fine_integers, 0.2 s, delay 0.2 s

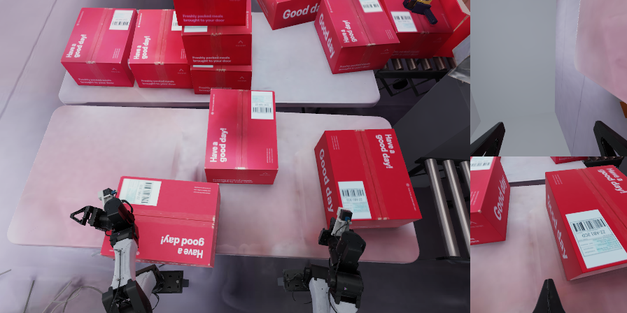R 182 -346 287, 82 -16 -55, -20 -98 -1, 0. L 214 551 224, 9 98 -17, -1 -17 -98, 94. Camera -17 0 1248, 42 -1 -91, -1 -100 1
18193,-34552,28698,26804,-2731,14416,0,21356,55080,22353,-17444,767,-762,9411

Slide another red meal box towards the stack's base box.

18186,-34541,28697,26802,-2731,14424,0,21963,55364,20842,-17700,1531,-708,9460
